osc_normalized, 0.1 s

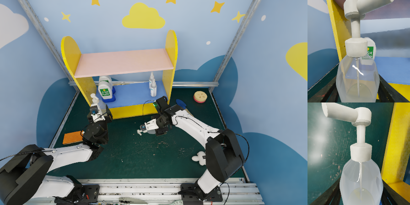R 311 -78 119, 18 35 -92, 91 29 29, 69. L 370 227 234, 95 29 8, 29 -96 0, 68. Camera -52 -56 800, 63 -2 -78, -1 -100 2

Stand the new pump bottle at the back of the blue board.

[0.028, 0.009, 0.017, 0.057, -0.032, -0.086, 0.40, 0.000, 0.000, 0.000, 0.000, 0.000, 0.000, 0.42]
